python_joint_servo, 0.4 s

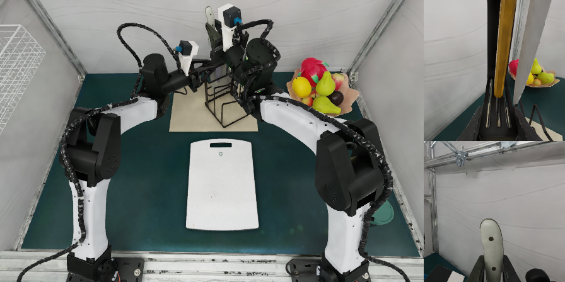R joints 27 121 94 42 -6 -3, 556 6 353, 81 53 26, 52 -85 8, 18. L joints -15 134 95 38 42 0, 577 20 204, 53 -85 0, -85 -53 0, 32. Camera 5 -10 712, 50 3 -87, 1 -100 -3
right.servo_j([0.477, 2.112, 1.646, 0.728, -0.098, -0.060])
right.gripper.move(0.018)
left.servo_j([-0.265, 2.340, 1.667, 0.662, 0.740, 0.007])
left.gripper.move(0.032)

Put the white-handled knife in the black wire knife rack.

right.servo_j([0.476, 2.160, 1.646, 0.739, -0.098, -0.063])
right.gripper.move(0.000)
left.gripper.move(0.000)
